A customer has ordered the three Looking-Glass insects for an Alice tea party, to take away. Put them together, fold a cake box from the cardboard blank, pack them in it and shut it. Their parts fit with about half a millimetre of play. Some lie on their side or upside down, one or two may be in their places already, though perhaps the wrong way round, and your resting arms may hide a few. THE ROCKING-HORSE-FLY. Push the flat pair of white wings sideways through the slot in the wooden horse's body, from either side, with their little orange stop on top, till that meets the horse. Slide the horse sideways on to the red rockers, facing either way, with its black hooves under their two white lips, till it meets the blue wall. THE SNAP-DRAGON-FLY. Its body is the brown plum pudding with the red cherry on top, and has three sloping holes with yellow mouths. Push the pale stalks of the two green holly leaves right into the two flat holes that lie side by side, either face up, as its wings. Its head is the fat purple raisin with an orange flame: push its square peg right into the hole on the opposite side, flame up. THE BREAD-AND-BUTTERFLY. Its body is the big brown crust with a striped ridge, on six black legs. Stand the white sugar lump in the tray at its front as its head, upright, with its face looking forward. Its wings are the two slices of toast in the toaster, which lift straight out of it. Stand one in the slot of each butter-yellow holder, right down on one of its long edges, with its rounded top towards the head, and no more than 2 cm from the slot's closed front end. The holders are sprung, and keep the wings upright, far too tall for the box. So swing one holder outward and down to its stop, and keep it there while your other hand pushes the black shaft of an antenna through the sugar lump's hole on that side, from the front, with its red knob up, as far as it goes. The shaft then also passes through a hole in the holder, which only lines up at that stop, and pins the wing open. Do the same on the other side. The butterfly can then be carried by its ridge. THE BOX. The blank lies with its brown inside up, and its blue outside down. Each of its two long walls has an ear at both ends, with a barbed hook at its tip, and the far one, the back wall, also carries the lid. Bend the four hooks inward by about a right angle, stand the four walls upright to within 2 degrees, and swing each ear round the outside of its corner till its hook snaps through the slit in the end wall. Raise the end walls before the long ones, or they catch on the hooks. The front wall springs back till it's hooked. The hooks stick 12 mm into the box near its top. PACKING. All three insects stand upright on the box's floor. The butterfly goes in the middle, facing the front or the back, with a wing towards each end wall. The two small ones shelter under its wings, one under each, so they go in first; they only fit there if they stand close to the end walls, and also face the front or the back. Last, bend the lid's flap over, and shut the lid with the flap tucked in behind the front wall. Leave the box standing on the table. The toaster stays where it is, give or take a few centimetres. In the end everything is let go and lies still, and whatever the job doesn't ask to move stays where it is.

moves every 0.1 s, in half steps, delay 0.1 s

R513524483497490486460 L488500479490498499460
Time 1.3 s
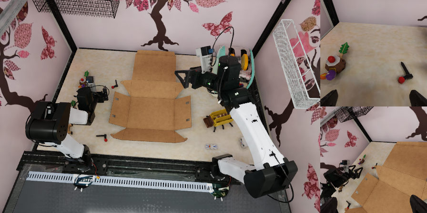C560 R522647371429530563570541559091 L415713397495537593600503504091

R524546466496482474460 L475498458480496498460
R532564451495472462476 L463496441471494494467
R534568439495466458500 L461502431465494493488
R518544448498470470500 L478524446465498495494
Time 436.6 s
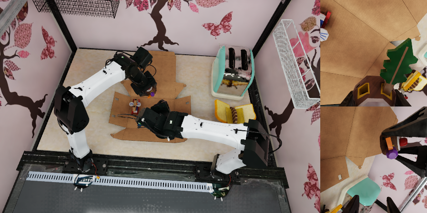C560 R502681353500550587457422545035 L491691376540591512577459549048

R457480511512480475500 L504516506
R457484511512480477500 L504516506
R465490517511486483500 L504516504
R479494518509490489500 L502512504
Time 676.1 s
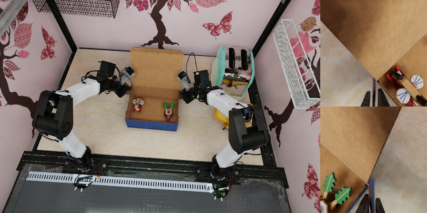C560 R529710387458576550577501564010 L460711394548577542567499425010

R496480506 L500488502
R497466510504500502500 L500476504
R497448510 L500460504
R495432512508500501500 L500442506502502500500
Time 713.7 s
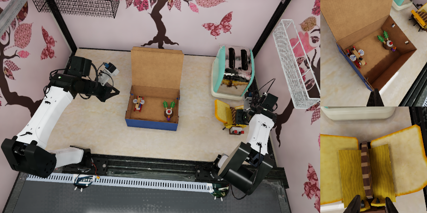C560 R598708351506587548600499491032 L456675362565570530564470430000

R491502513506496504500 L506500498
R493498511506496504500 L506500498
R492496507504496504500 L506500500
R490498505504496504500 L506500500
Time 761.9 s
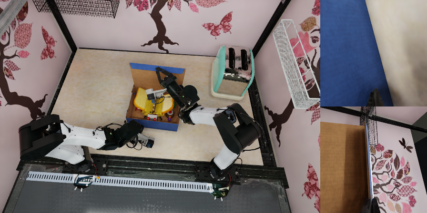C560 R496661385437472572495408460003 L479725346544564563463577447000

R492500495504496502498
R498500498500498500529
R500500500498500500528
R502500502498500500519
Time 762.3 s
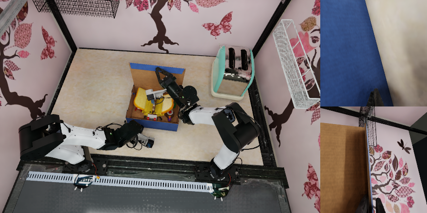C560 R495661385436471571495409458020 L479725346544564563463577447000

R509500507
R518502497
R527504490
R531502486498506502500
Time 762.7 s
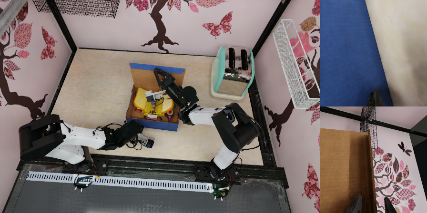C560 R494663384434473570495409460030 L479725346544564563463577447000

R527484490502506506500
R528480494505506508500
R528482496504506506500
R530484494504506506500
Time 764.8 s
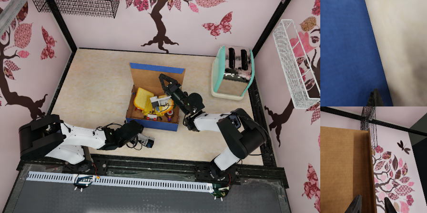C560 R500664378435472570496409459030 L479725346544564563463576447000

R504500506
R504502506
R502502506
R502504506
R502504506
R502504506
R502504506
R502504506
R502504504
R512510493
R523514480
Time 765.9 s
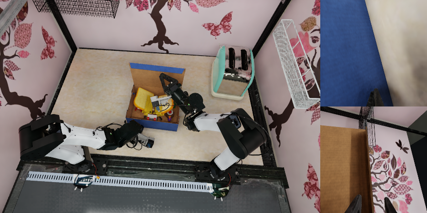C560 R500663378435471570496409459030 L479725346544564563463576447000

R532514472494502498515
R536504467492502501515
R523486480480500504508
R512488497466500503500
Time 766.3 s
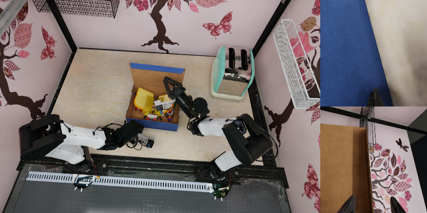C560 R505663373436471571497409460044 L479725346544564563463576447000

R501498514450500502500
R496502524442502500500
R494510529436502499500
R496520526432502499500
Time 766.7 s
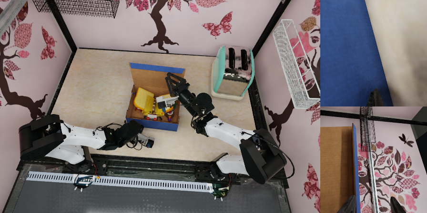C560 R507656372436479574502403474044 L479725346544564563463576447000

R498528524430502497500
R498530522430502497500
R499528518430502497500
R501526516430502499500
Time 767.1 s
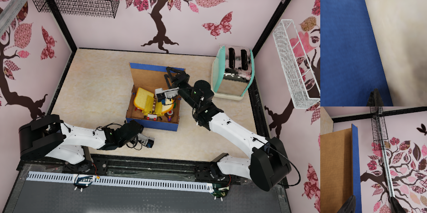C560 R506654375436499577503400501044 L479725346544564563463576447000

R503526512432502499500
R501528510432500501500
R497536508430498499500
R496540506428498499500
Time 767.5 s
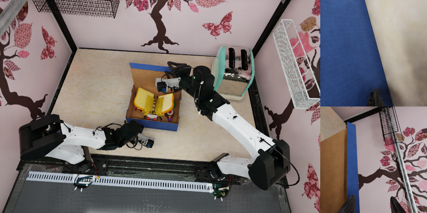C560 R507650378437517576507404527044 L479725346544564563463576447000

R496538502430498499500
R496536500430496501500
R498534496430496501500
R498534494430496501500
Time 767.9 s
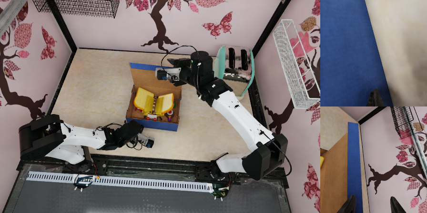C560 R506650381437536569509416553044 L479725346544564563463576447000

R497534490430496503500
R497534488430496503500
R497536486430494503500
R497536484428494503500
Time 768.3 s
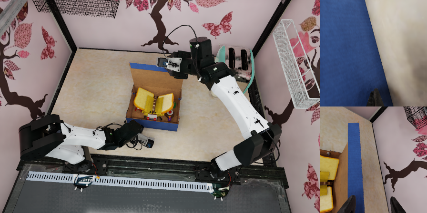C560 R506649384436551557512433573044 L479725346544564563463576447000

R496538480428494503500
R496540478428494503500
R488552479432494503500
R478562480436494505500
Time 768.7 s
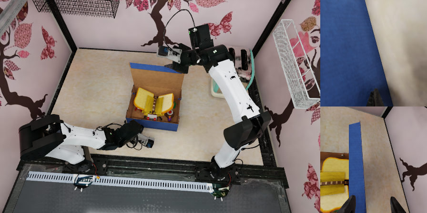C560 R506650386434562542514455588044 L479725346544564563463576447000

R470570480448496502500
R469562482464496501500
R469546486476496502500
R473532486484494503500
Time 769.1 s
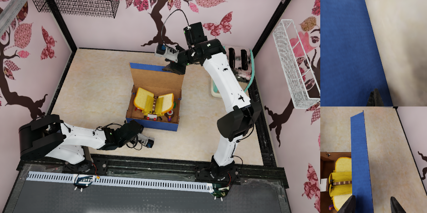C560 R504658387434569530515472595044 L479725346544564563463576447000

R471534490486494501500
R471536494488494501500
R469538494488494501500
R469540494488494501500
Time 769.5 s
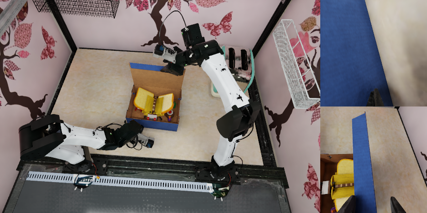C560 R502659386433569529515474595044 L479725346544564563463576447000

R472540496488494499500
R472538498490496499500
R476536498490496499500
R480532496490496499500
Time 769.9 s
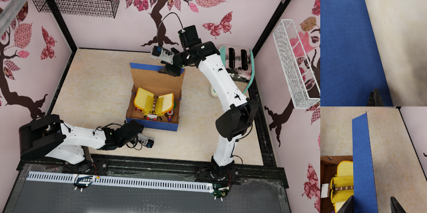C560 R499661387433568528515475596044 L479725346544564563463576447000

R486530495490496499500
R488528495490496497500
R487530493490496497500
R487528493490496497500
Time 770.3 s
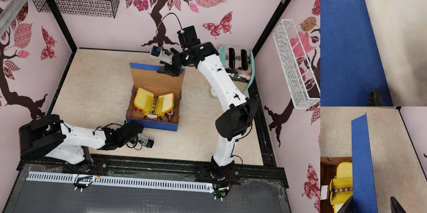C560 R499662387432568528515475596044 L479725346544564563463576447000

R487528491490496497500
R489526493492496497500
R487528491492494497500
R489528491492494497500
R489528491490494497500
R489526491492494497500
R489526491492494497500
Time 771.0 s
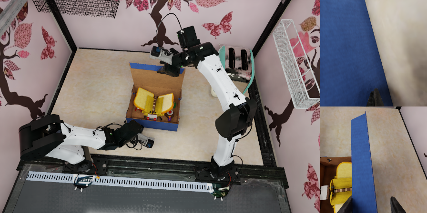C560 R498662387432568528515475596044 L479725346544564563463576447000

R489526491492496497500
R489526491492496497500
R489526491492494497500
R489524491492496497500
R489522491492494497500
R489522491492494497500
R489522491492494497500
R489522491492494497500
R489522491492496497500
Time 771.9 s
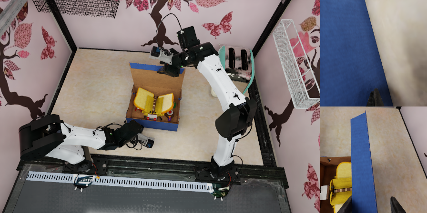C560 R498662387433568528515476596044 L479725346544564563463576447000

R491520491492496497500
R493512490494496498500
R497506492
R497506492
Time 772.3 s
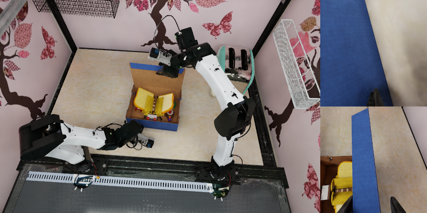C560 R497665387433570526514478596044 L479725346544564563463576447000

R497506492
R498504494
R498504494
R498504494
R498504494
R498502494
R498500494
R496500494
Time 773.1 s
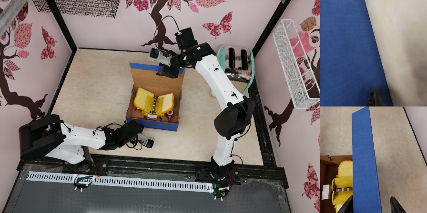C560 R498665387433570525514479597044 L479725346544564563463576447000

R496500494
R496500496
R496500496
R496500496
R496500494
R498498494
R496498494
R494512470
R490524445
R488530419500498498500
R487532405498502494500
R489546409495506486500
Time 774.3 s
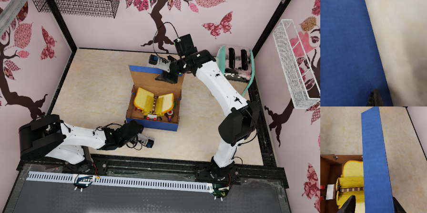C560 R496667380433569526512476596044 L479725346544564563463576447000

R489552409495508482500
R489558407493508481500
R491560404492508479500
R493568410492508479500
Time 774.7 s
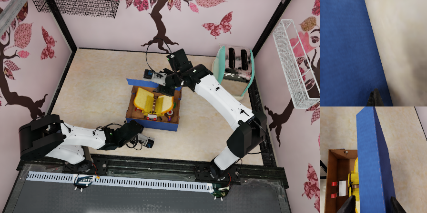C560 R494673367439574529513472595044 L479725345544565563463576447000

R496574416492508479500
R496576426493508481500
R499572438493508483500
R502564448493506484500
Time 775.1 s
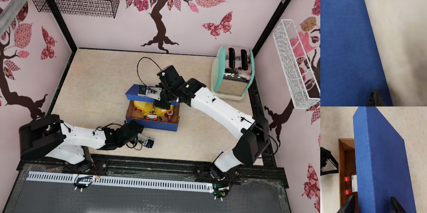C560 R492682357448579532513470595044 L479725345544565562463576447000

R503548462493504490500
R505546465493504490500
R506546467491504491500
R506550467491502491500
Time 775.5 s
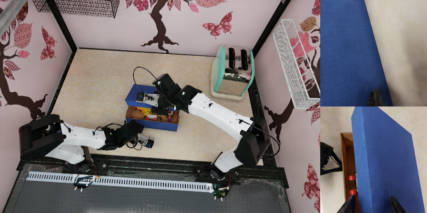C560 R491687354452581534514468594044 L479725345544565562463576447000

R508550467491502491500
R508548469491500491500
R508544471491502491500
R508542473491502491500
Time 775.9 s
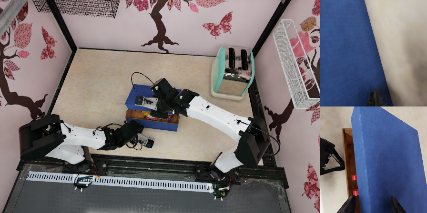C560 R491691352455582535514468594044 L479725345544565562463576447000

R508546473491502491500
R508542473489500491500
R508538475489500493500
R510536475489500493500
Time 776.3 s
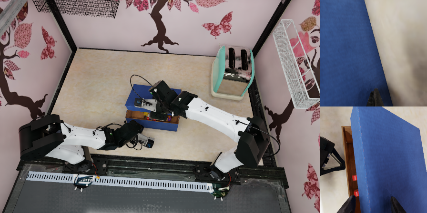C560 R491692352456582536514467593044 L479725345544565562463576447000

R508534475489498493500
R510534475489498493500
R510534477489498493500
R510534477489498493500
R510534477489498493500
R510534477489498493500
R510534477489498493500
R510530479489498493500
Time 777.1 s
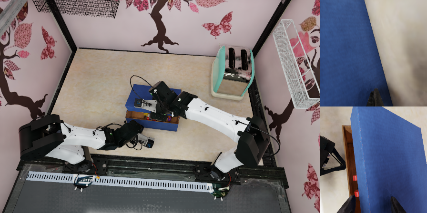C560 R491693351456582536514467593044 L479725345544565562463576447000

R509522481489500493500
R509518483492500495500
R511518483492500495500
R511518483491500493500
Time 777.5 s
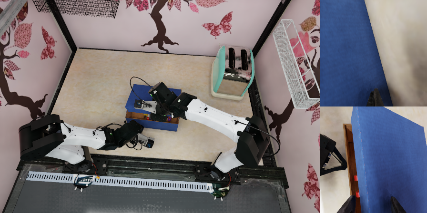C560 R491694351456583536514467593044 L479725345544565562463576447000

R509516483491500493500
R511516483492500495500
R509516485492500495500
R511516485491498493500
R511516483491498493500
R511516483491498493500
R509514485492498495500
R509514485492498495500
R509516485491498493500
R511516485491498493500
R508528479491500491500
R506538477491500489500
R506542475491500489500
R506546477491500489500
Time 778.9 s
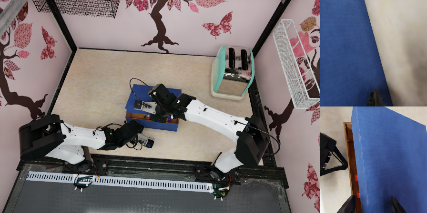C560 R491696350457583536514467593044 L479725345544565562463576447000

R506542479491500489500
R507538481491500489500
R507538483493500488500
R507538483493500488500
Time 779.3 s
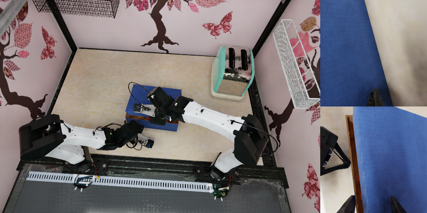C560 R490699349460584535514468594044 L479725345544565562463576447000

R507538483493500490500
R507534485493502490500
R507528485493500492500
R509522487493500492500
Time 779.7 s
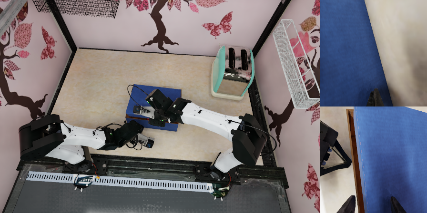C560 R490702348461585535514467593044 L479725345544565562463576447000

R509520487493500492500
R509520487493500492500
R509520487493500492500
R509520487493500492500
R509520487493500492500
R509520487493500492500
R509518489493500492500
R507514491496500494500
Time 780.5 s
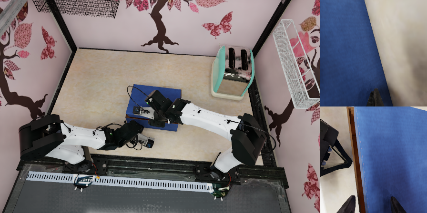C560 R490703348462586535514468594044 L479725345544565562463576447000

R508510493496500496500
R508506493
R506504498
R506504498
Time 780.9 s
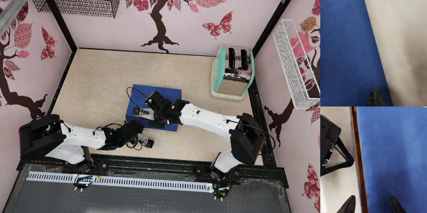C560 R490704347463586534513468594044 L479725345544565562463576447000

R506504498
R506502498
R506504498
R506502498
R506504498
R506504498
R506504498
R506502498
R506510498
R506514498498500496500
R506518498
R506520498498500494500
R506522500
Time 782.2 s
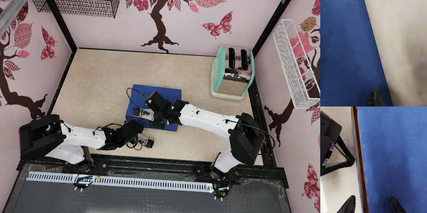C560 R490706347463587534513469594044 L479725345544565562463576447000

R504520500
R504512502
R504504504
R504504504
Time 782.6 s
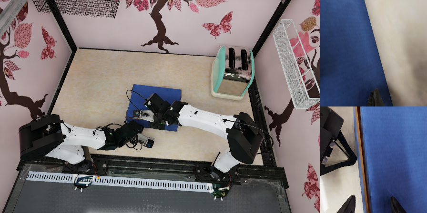C560 R491708346464588533512470595044 L479725345544565562463576447000

R504504504
R504504504
R504504504
R504504504
R504504504
R504504504
R504504504
R504504504
R504504504
R504504504
R504504504
R504504504
R502494504 L491494493
R500484504502502500500 L481486485
R496470504502500502500 L472480478
R494456504 L466482473
R494440506 L461498467494502502500
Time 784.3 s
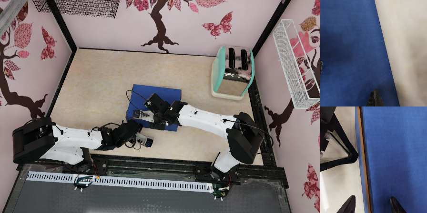C560 R491708345465589531511471595044 L478720345545561565466579449000

R491428515507502508500 L459514465491504509500
R486418523511502511500 L463520467491504509500
R482424529515504515500 L474524472491504509500
R480424532515504515500 L480528475491504509500
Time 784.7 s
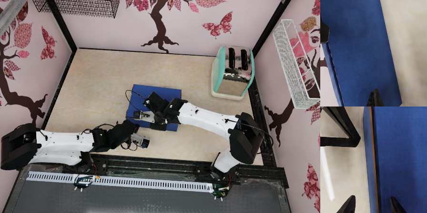C560 R493705342469592526509476597044 L474717343545560566467580450000

R480424534517504517500 L487530481491504509500
R477418536519504517500 L489526483490504507500
R477420536519504519500 L491524483492504505500
R479420536519504519500 L493522483492504505500
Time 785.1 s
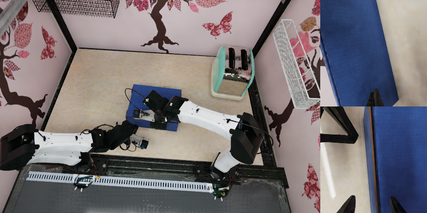C560 R493703342470592525509477597044 L473717342544561566466579449000

R479422536519502519500 L493522484492504505500
R479420536519502519500 L493522484492504505500
R477424536519502519500 L493522484492506505500
R479430536519504519500 L495520484492506505500
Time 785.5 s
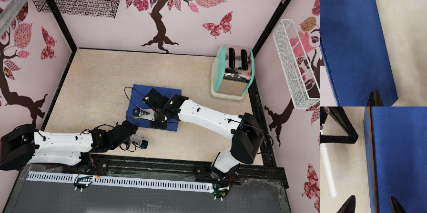C560 R493700342471592524509477597044 L473717342544561566466579449000

R479436536519504519500 L495520484492506505500
R479438536519504519500 L495520484492506503500
R477438538521504518500 L495520484492506503500
R477438538521504518500 L495520484492506503500
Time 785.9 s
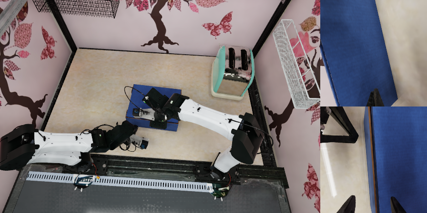C560 R493700342471593524509477597044 L473718342544562566466579449000

R477436538521504518500 L495520484492506503500
R477436538521504518500 L495520484492506503500
R477436538521504518500 L495520484492506503500
R475436538522504520500 L497518484494504502500
R475436538522504520500 L499512488494504502500
R479442536519502519500 L501506492
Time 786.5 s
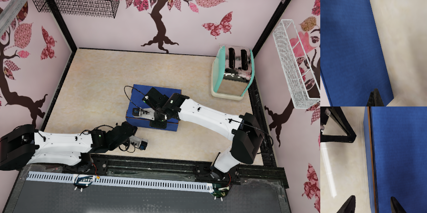C560 R493699342470592525509477597044 L472719341543563564464578448000

R482448531519502517500 L502504494
R482448531519504517500 L502502496
R484448533519504517500 L502502496
R482448533519504517500 L502500496
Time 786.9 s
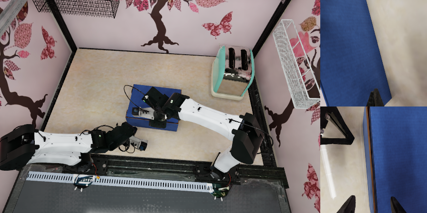C560 R492698342470592525509477597044 L472720341543564563463577447000

R484448531517502517500 L502500498
R484450531517502517500 L504500498
R484448531519504515500 L504500498
R484448531519504515500 L504500498
R484448531517504517500
R484450531517502517500
R484450531517502517500
R484450531517504515500
R500500500500500500500 L500500500
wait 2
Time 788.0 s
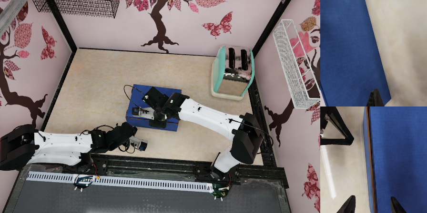C560 R493699342470592524509477597045 L472720340544564563463576447000

R497494508
R495492512504502504500
R493492513506502504500
R495492512506502504500
R495492512506502504500
R495492512506502504500
R495492512506502504500
R495492512506502504500
R495492512504500504500
